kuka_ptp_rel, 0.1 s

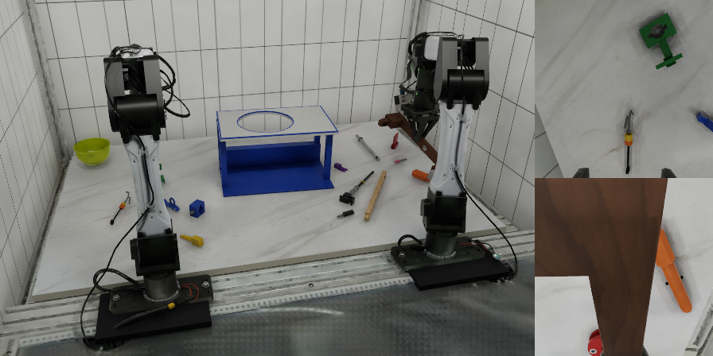R joints -17 101 91 -79 0 -25, 308 -400 147, 0 0 -100, 14 -99 0, 12. L joints 1 96 87 -61 -10 24, 382 332 174, 33 17 -93, -34 -90 -29, 39. Camera -759 259 685, 85 -19 -49, -22 -98 0

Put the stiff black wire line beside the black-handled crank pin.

R: GRIP(0.0)
L: PTP_REL {A1 1.15, A2 0.35, A3 -0.64, A4 0.28, A5 0.71, A6 0.61}
L: GRIP(39.4)
